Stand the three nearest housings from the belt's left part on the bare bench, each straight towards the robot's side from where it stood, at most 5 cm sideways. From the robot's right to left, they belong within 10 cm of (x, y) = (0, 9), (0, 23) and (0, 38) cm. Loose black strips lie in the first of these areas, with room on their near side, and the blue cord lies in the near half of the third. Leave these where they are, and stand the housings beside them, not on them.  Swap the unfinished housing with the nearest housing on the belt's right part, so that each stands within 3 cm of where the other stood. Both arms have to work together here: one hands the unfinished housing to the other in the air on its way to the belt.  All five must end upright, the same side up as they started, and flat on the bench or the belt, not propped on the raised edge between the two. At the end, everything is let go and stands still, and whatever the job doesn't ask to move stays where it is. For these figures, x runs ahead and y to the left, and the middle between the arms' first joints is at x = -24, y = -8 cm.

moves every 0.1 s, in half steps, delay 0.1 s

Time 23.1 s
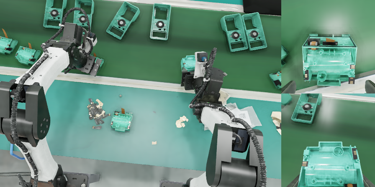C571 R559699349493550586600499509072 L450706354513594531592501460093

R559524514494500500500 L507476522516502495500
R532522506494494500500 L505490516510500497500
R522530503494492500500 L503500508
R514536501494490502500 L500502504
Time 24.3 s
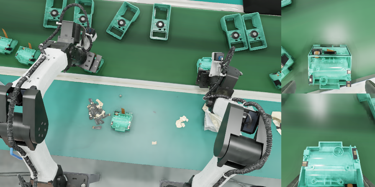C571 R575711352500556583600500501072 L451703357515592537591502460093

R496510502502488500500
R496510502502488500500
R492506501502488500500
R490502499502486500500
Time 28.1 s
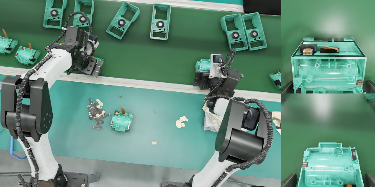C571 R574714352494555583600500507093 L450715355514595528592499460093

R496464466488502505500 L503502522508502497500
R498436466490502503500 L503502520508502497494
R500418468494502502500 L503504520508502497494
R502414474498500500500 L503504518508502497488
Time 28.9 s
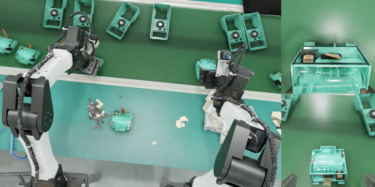C571 R576698347496555583600500504093 L450715357514594530592499460072

R493486492 L499478488498500500488
R496482494 L499456482500500500494
R496480496 L496434476502498500494
R496480498 L493420458506496500494
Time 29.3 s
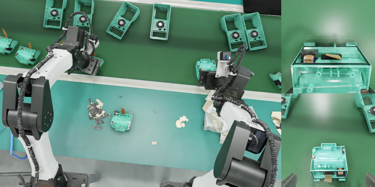C571 R575699346496558582600501504093 L450715356514595529592499460072

R498480502 L492408442510494497504
R500484504 L489426419508490497500
R500490506 L486452409504488500500
R500494504 L484474403500488500500
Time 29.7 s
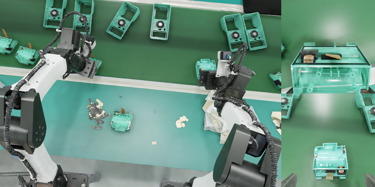C571 R575697345495558582600501505093 L449706346514594532593499462072

R500496502 L484482409502486500500
L484478415506486502500
L485474419510486501500
L483474419510486501500
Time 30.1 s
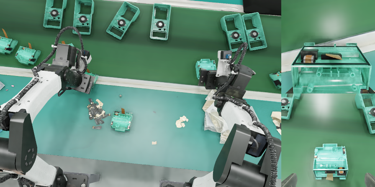C571 R575697346495558582600501505093 L447706330513595529594497467072

L481478419510486501500
L481482417508484501500
L480484415508484503500
L482486413506486504500
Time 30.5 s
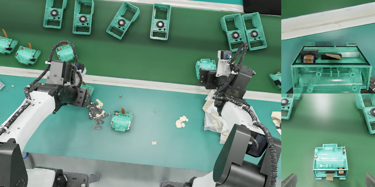C571 R575697346495557582600501505093 L444705316512594532596497473072

L482490409504486504500
L482494405502486504500
L481500395498486504500
L481504395496486504500
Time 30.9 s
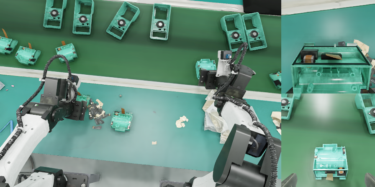C571 R575697346495557582600501505093 L443702305511592537598498478072

L481506397498486504500
L483510425496490506500
L483520431496492504500
L484528439496492504500
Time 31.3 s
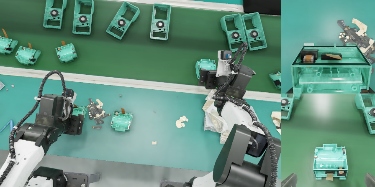C571 R575697346495557582600501505093 L441702295509592539598498482072

L486530439498494504500
L487528449498494504500
L489528461498496506500
L488530465496496506500
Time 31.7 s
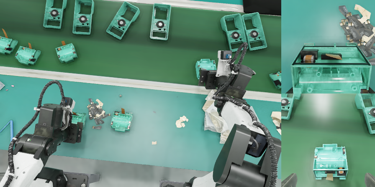C571 R575697346495557582600501505093 L441705288509591539599497483072

L490528469496496506500
L488522475498496504500
L490520477
L490520477
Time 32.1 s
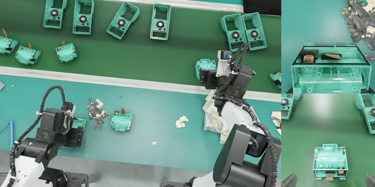C571 R575697346495557582600501505093 L440709285509592537599497484072

L491518481
L491514485
L491510489
L491508491
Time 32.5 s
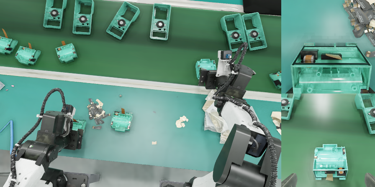C571 R575697346495557582600501505093 L440710284508593537599497484072

L491506493
L493506492
L493508492
L493506492
L496504496
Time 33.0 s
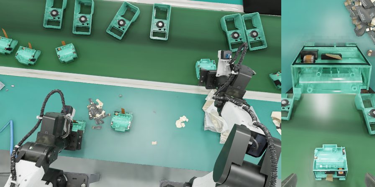C571 R575697346495557582600501505093 L439711283508592538599498485072

hold
hold
hold
hold
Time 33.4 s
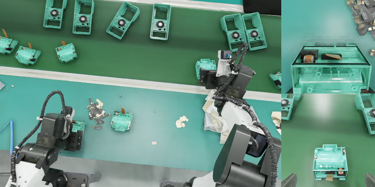C571 R575697346495557582600501505093 L439711283507592538599499485072

L500504496496500500500
L499510492494500502500
L499512488494500502500
L499514488492500503500
L497512490494500500500
L497510490494500500500
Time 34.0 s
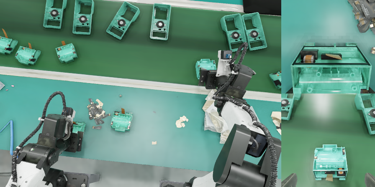C571 R575697346495557582600501505093 L439712282506593537599500485072

L497508492494500500522
L500506494494500500522
L497506490494500500514
L497508486492500501500
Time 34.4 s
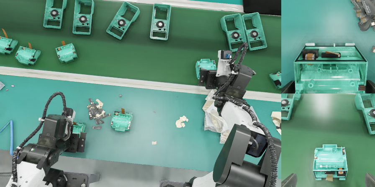C571 R575697346495557582600501505093 L439712282506593537599500485093

L497492492498500500500
L500480498502500498500
L501454510514500497500
L503428522524500494500
L503414542528498494500
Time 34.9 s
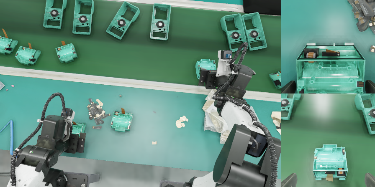C571 R575697346495557582600501505093 L439708283507590542599499485093

L498414554526496494500
L490440567516492497500
L487464581508488497500
L488478595504488500500
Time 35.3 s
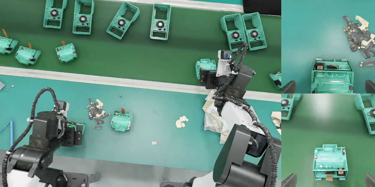C571 R575697346495557582600501505093 L438700290506587550600499490093

L489478607508488497500
L487472613512488497500
L483472613512486497500
L483474613510484497500
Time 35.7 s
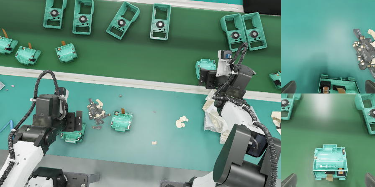C571 R575697346495557582600501505093 L436702302502589545600499496093

L483478611508484499500
L481482607508482499500
L479484606506482500500
L477486604504480500500
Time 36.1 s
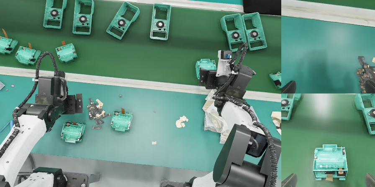C571 R575697346495557582600501505093 L434702315499590544600499504093

L475488602504480500500
L474492600502480498500
L474496596502482498500
L474498596500482498500
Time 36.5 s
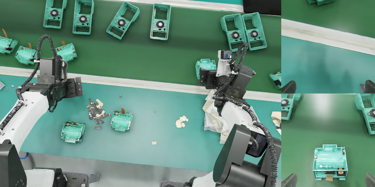C571 R575697346495557582600501505093 L432701330496590543599499512093

L476500590498482500500
L476502588494480500500
L473508580490480499500
L471512574488480499500
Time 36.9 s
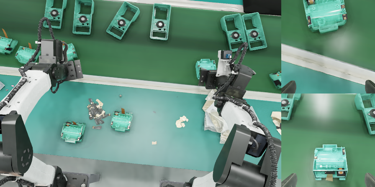C571 R575697346495557582600501505093 L430700346493590544598498520093

L471516570488480499500
L472516564488482499500
L476518556488484499500
L477518542488486499500
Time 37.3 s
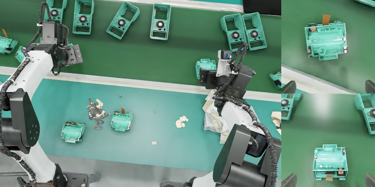C571 R575697346495557582600501505093 L428700359491590542596497527093

L479518521488490501500
L481518515490490501500
L481518515490492501500
L481518519492492501500
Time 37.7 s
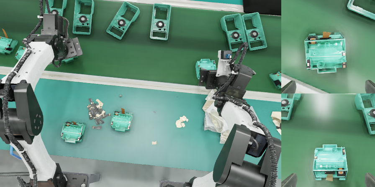C571 R575697346495557582600501505093 L427700363489591541595497531093

L481520517492494501500
L481520513490494501500
L481518513492494501500
L481518515492494501500
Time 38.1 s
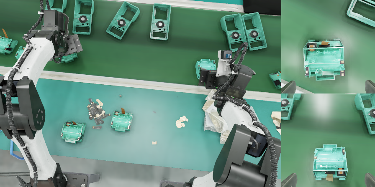C571 R575697346495557582600501505093 L426700367489591541595497532093

L481520511492494501500
L482520507492494501500
L484522501490496501500
L484520497490496501500
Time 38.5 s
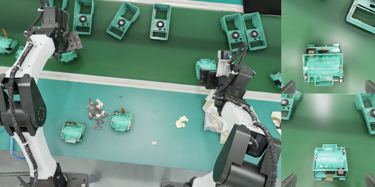C571 R575697346495557582600501505093 L426700369489591541594497533093

L484520497492496501500
L484520497492496501500
L484522497492496501500
L486518497494498500500
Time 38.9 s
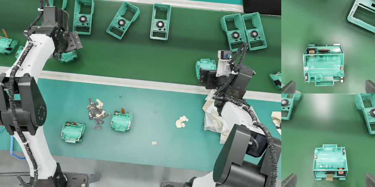C571 R575697346495557582600501505093 L425702369488591539594498535093

L492512497
hold
hold
hold
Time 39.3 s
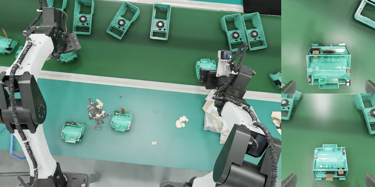C571 R575697346495557582600501505093 L424703368488592537594498535093

hold
L500512500496500500500
L498526496494500500500
L498538496492500501500
L498544494492500501500
L498542498494500500500
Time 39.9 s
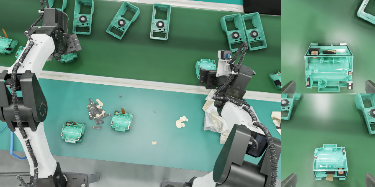C571 R575697346495557582600501505093 L424708368488593533594499535093

L496540502
L496534506498498500500
L495532508
L495522510
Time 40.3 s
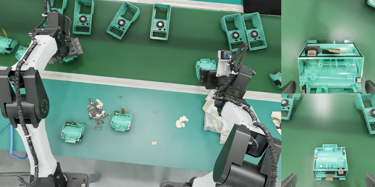C571 R575697346495557582600501505093 L424714367488595529594501535093

L495512514506498500500
L495504514508498499500
L497502514508500499500
L497504512506500500494
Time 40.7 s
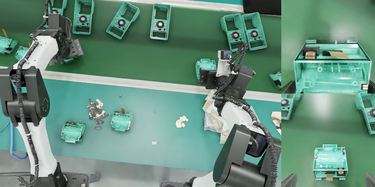C571 R575697346495557582600501505093 L423715367488595529593501536093

L497504512506500500494
L499506510506500500488
L499504510506500500488
L498506504502500500488
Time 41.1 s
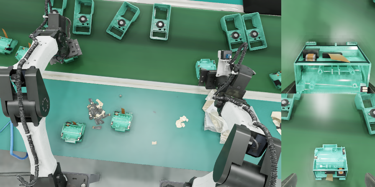C571 R575697346495557582600501505093 L423714368488594531593500536078

L500508496498500500488
L499498488496500500488
L501484482496500500488
L498460476500500500494
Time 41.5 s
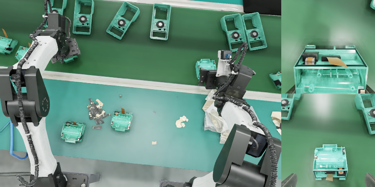C571 R575697346495557582600501505093 L423714369488594532593500536072

L498438470502500500494
L496428444502500500494
L495418422504500500504
L494424410
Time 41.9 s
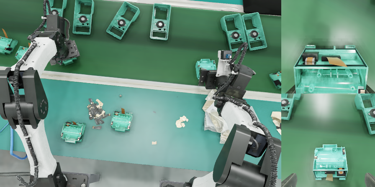C571 R575697346495557582600501505093 L422712362488595530593501536072

L494434412508500499500
L495448418510502501500
L495458422512502501500
L495460424514504501500
